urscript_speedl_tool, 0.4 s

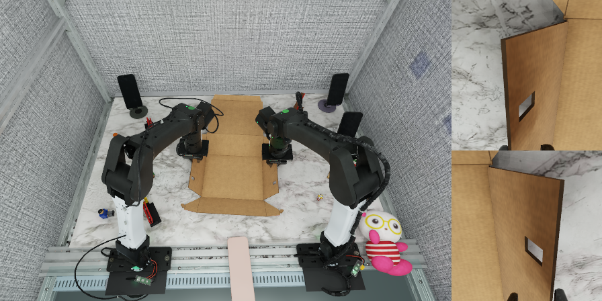R 177 774 447, 6 100 0, 100 -6 -6, 22. L -116 772 467, -5 100 0, 100 5 -6, 21. Camera 856, 0 84 55, 100 0 0

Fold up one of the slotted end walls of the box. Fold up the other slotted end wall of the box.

speedl(in_tool([0.001, -0.048, -0.006, -0.01, 0.00, -0.01]), a=5) # right
rq_move(218) # right
speedl(in_tool([0.002, 0.046, -0.004, 0.00, 0.00, 0.01]), a=5) # left
rq_move(219) # left
